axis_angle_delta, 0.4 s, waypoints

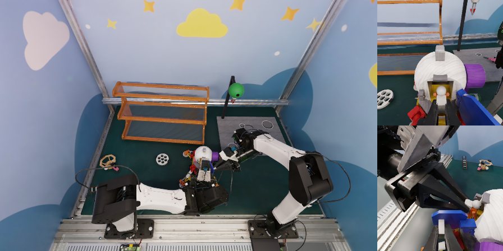R 200 -60 185, -36 87 -34, 92 38 0, 6. L 213 -6 183, 98 -9 -20, -9 -100 0, 10. Camera -138 74 882, 64 -2 -77, 0 -100 2

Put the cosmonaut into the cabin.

right position: 0.0 0.0 0.0; gripper: 0.0
left position: 0.1 0.1 -0.1; rotation: -0.73 0.51 -0.45 0.2; gripper: 0.0
